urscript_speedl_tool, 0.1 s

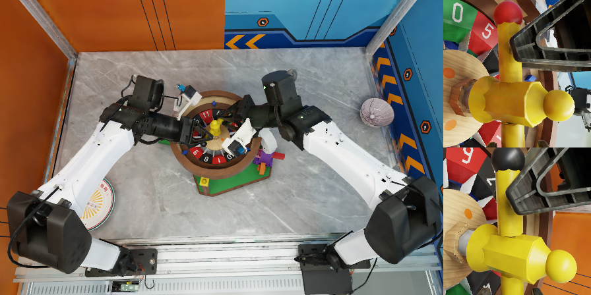R 9 633 326, -82 53 23, -47 -84 29, 26. L -39 635 275, 86 52 0, 48 -79 -37, 26. Camera 837, 0 93 36, 100 0 0

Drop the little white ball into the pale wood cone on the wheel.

speedl(in_tool([-0.004, 0.000, -0.033, 0.00, 0.00, 0.00]), a=5) # right
rq_move(181) # right
speedl(in_tool([0.008, 0.001, -0.053, 0.01, 0.06, 0.01]), a=5) # left
rq_move(182) # left
